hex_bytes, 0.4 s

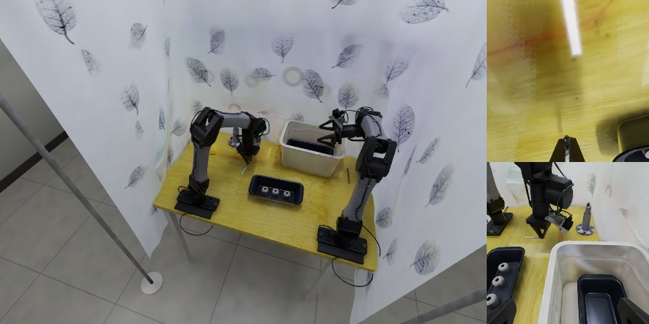R 360 734 867, -90 34 29, 30 -2 95, 92. L 30 923 865, 4 99 -12, 87 -9 -48, 5. Camera 998, 0 73 68, 100 0 0

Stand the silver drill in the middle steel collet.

8008008008008008000006B097D6C06D19F4AD1FFF
